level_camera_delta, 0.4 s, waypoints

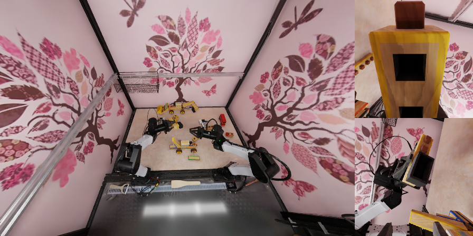R 110 647 414, -95 6 30, 12 97 20, 42. L -27 661 488, 89 14 44, 4 -97 24, 31. Camera 871, 0 77 64, 100 0 0

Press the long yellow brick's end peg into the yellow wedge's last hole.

R478519470584468466501 L463491521505488500469
